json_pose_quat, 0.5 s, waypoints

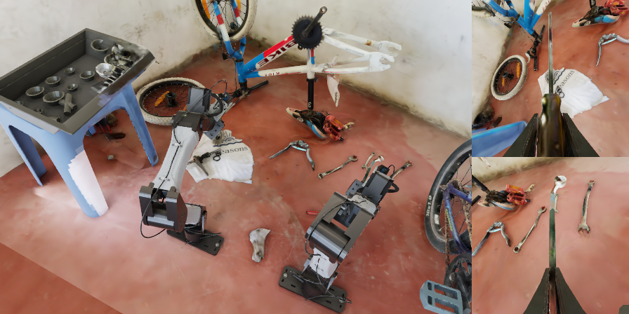R 365 -262 110, 81 10 -58, -8 -96 -28, 9. L 277 268 291, 76 15 -63, -16 -90 -40, 33. Camera -431 -162 983, 62 30 -72, 43 -90 -1
{"right": {"position": [0.365, -0.262, 0.110], "rotation": [0.107, -0.883, 0.100, -0.447], "gripper": 0.009}, "left": {"position": [0.277, 0.268, 0.291], "rotation": [0.155, -0.889, 0.157, -0.401], "gripper": 0.033}}

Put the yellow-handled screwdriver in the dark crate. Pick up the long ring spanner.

{"right": {"position": [0.370, -0.229, 0.150], "rotation": [0.142, -0.851, 0.083, -0.498], "gripper": 0.000}, "left": {"position": [0.240, 0.295, 0.376], "rotation": [0.239, -0.858, 0.151, -0.429], "gripper": 0.000}}
